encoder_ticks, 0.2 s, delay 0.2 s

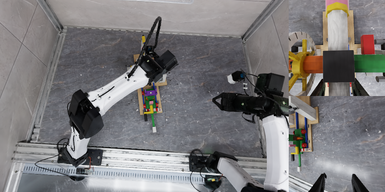R joints -12 68 64 -67 -25 -11, 254 -287 197, 38 36 -85, 13 -93 -33, 44. L joints -46 121 112 -64 -25 -52, 383 14 148, 48 11 -87, 17 -98 -3, 41. Camera 23 20 829, 34 1 -94, 6 -100 1
1913,2817,2773,1290,1764,1920,44,1525,3429,3317,1315,1765,1455,41

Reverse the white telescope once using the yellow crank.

1987,2774,2727,1337,1812,1981,28,1520,3423,3324,1304,1764,1450,42
